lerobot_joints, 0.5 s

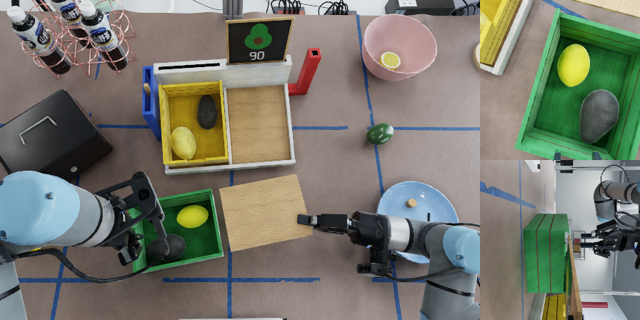R joints 20 -85 98 -149 265 102, 327 -166 90, 16 99 0, 1 0 100, 5. L joints -24 -111 -125 -82 -105 -11, 299 190 151, 2 -6 -100, -89 -45 1, 33. Camera 229 -12 786, 33 -2 -95, -1 -100 2
{"right_j1.pos": 20.3, "right_j2.pos": -84.6, "right_j3.pos": 97.8, "right_j4.pos": -148.6, "right_j5.pos": 265.1, "right_j6.pos": 101.9, "right_grip.pos": 5, "left_j1.pos": -23.8, "left_j2.pos": -110.8, "left_j3.pos": -124.5, "left_j4.pos": -82.1, "left_j5.pos": -105.2, "left_j6.pos": -11.4, "left_grip.pos": 37}

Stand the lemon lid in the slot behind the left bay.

{"right_j1.pos": 30.7, "right_j2.pos": -77.7, "right_j3.pos": 93.4, "right_j4.pos": -133.2, "right_j5.pos": 245.7, "right_j6.pos": 147.5, "right_grip.pos": 0, "left_j1.pos": -32.1, "left_j2.pos": -111.9, "left_j3.pos": -138.7, "left_j4.pos": -81.3, "left_j5.pos": -110.2, "left_j6.pos": -76.9, "left_grip.pos": 34}
